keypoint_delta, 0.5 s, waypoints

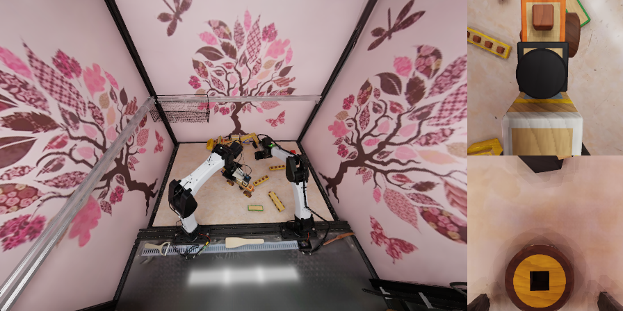R 235 849 701, -11 88 46, 97 -1 25, 87. L 21 665 388, 31 95 0, -59 20 -79, 31. Camera 871, 0 77 64, 100 0 0

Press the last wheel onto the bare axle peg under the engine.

R494505513492496505500497509 L500501501517493523481506474
